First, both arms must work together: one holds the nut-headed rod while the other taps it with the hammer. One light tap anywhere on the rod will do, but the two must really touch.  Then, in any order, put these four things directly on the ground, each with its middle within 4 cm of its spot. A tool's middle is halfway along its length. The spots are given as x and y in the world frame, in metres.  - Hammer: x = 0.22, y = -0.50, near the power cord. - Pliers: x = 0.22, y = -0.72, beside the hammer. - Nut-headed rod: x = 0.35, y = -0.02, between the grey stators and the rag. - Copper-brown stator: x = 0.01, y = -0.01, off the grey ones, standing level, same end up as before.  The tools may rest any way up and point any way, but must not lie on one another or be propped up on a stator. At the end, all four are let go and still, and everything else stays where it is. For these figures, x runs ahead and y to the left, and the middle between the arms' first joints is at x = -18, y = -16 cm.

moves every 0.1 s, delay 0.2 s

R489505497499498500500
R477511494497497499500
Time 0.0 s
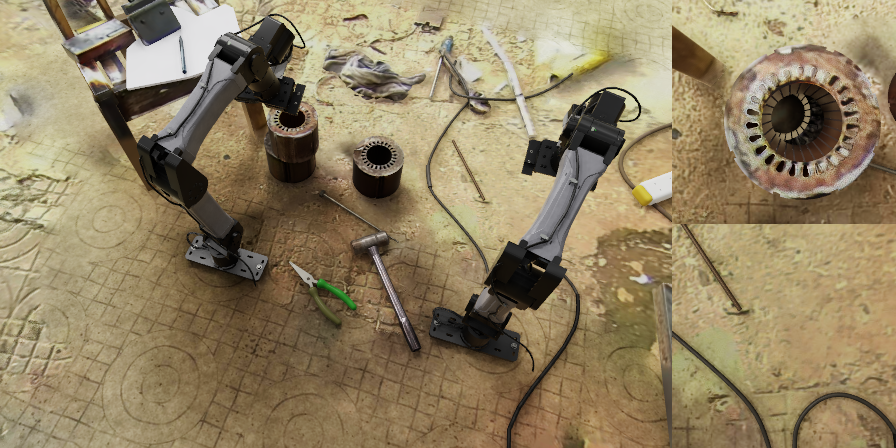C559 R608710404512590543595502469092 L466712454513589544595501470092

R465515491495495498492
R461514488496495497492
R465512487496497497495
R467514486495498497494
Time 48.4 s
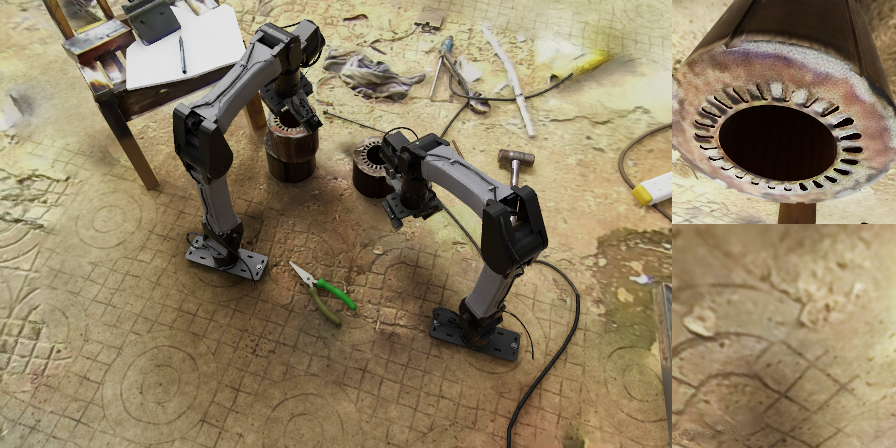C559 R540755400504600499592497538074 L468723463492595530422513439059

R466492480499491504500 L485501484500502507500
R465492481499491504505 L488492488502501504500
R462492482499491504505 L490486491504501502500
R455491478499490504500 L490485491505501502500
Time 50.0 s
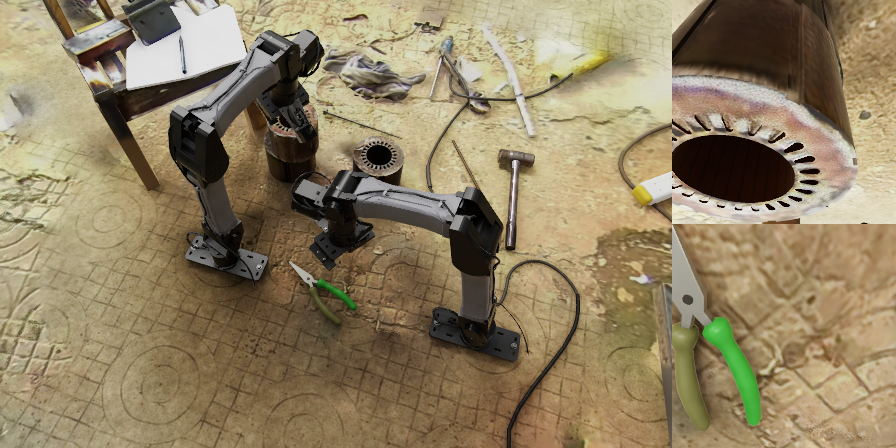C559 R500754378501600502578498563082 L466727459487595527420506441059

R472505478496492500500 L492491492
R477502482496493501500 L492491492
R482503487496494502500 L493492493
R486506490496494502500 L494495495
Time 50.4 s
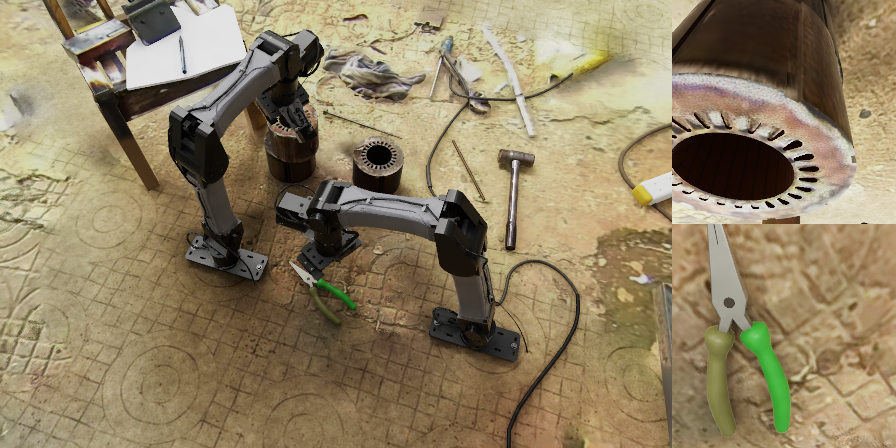C559 R493757373502600501575497566082 L465726459487595528420507441059

R487508490496494502500 L497499498
R486510490496494502500
R487512489496493502500
R488513488496493501500
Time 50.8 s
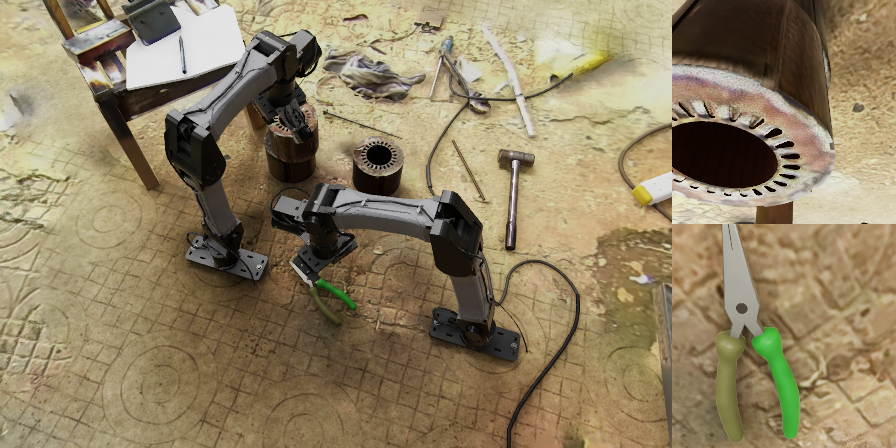C559 R491758373502600502575498566082 L464724457486595529419506441059

R489514488496493501500
R490513489496493500500
R492510490496494500500
R493508490496494500500
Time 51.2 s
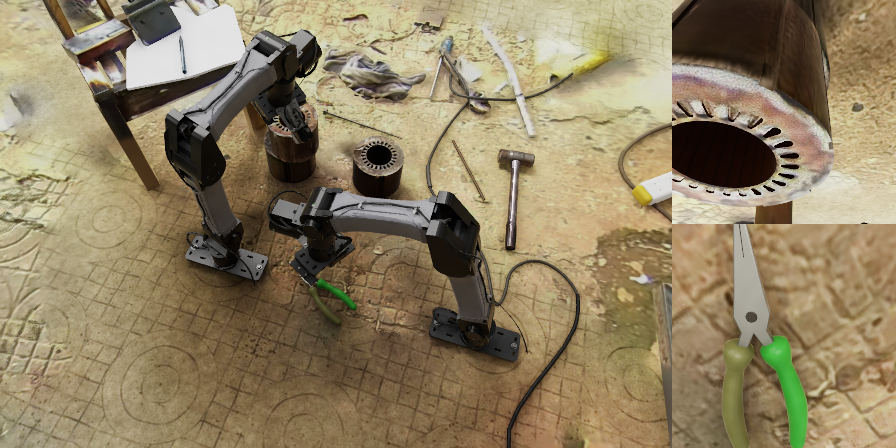C559 R490760372501600502574498567082 L464724457486595529419506441059

R493506490496494501500
R493506490496494501500
R494506490496494500500
R494505490496494500500
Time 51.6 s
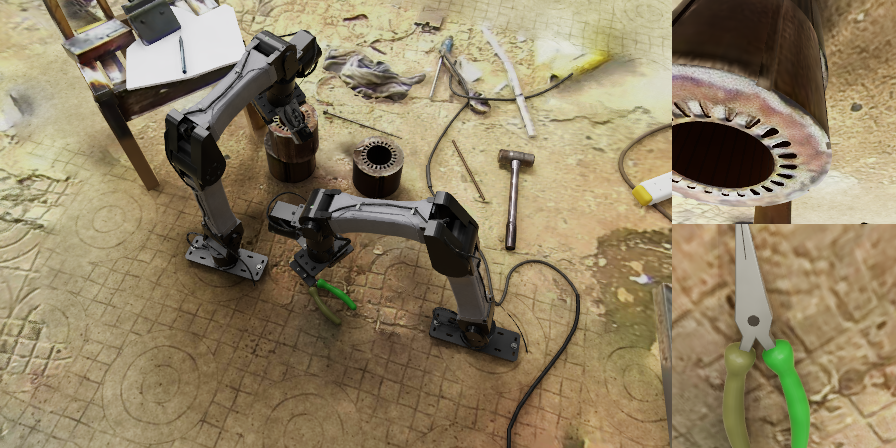C559 R489761372501600502574498567082 L463724457485595529419506441059

R494505490496494500500
R494505490496494500500
R494505490496494500500
R494504491496495501500
R495501493496496501500
R496499496497497502500
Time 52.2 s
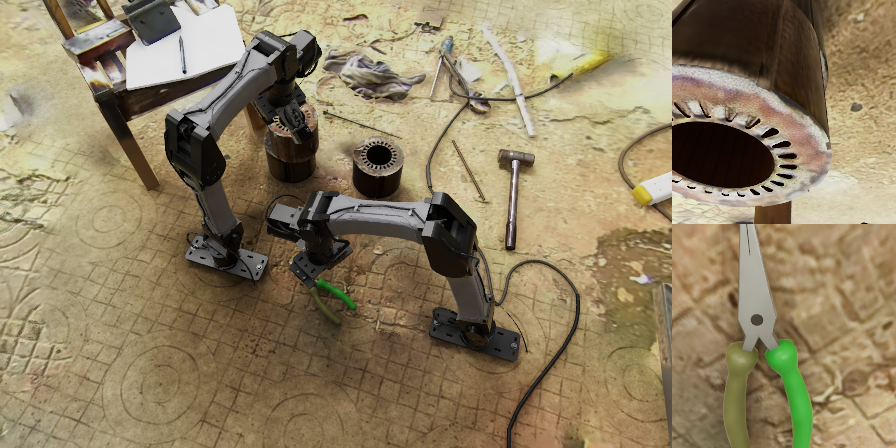C559 R489762371502600501573497569082 L464724457485595529419506441059

R496499497498498502500
R496498498
R497499498
R497498498
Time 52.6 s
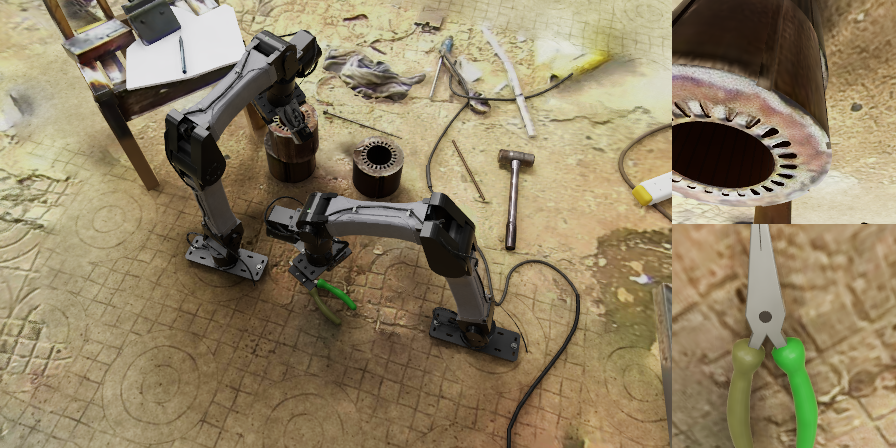C559 R489763370502600500571499570082 L464724457486595529419506441059

R497499498
R497499498
R497499498
R497498498
R497499498
R498499498
R498498499
R498498499
R498498499
R498509497
R497519495
R498531495499498500500
R498535495
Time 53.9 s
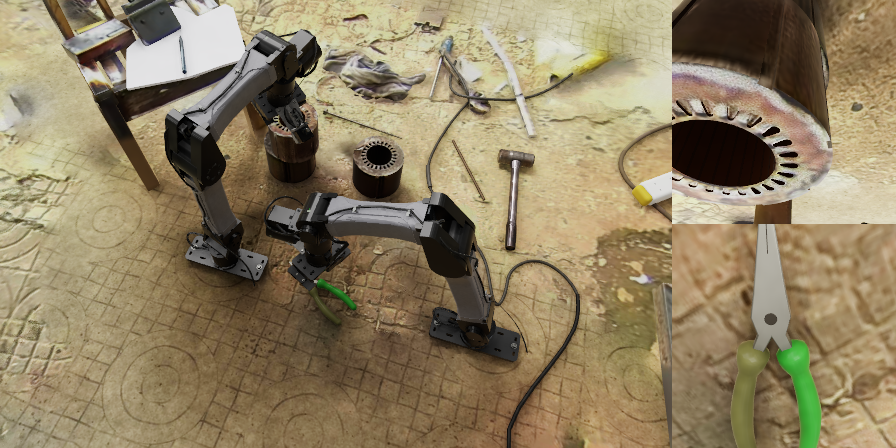C559 R488764370501600500571500570082 L464724457486595529419506441059

R497533497
R496527498
R495522499
R495518499
